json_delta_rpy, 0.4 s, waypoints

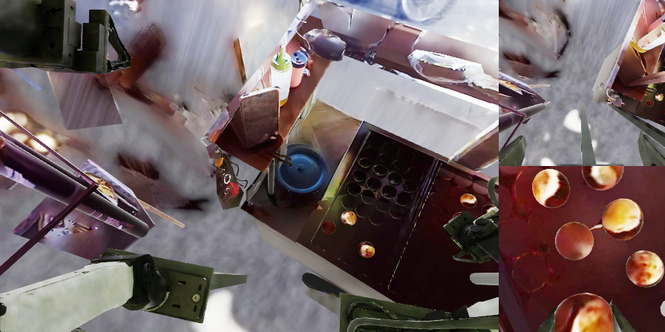R 245 -449 65, 26 -27 -93, -70 -71 1, 40. L 274 273 581, 45 -2 -90, 1 -100 3, 92. Camera 61 4 829, 36 15 -92, 17 -98 -9

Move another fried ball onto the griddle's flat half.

{"right": {"position": {"x": -4.4, "y": -12.6, "z": -33.2}, "rotation": {"roll": 1.3, "pitch": 0.8, "yaw": -3.3}, "grip": 0.42}, "left": {"position": {"x": 0.2, "y": 0.0, "z": 0.3}, "rotation": {"roll": 0.0, "pitch": -0.1, "yaw": -0.1}}}
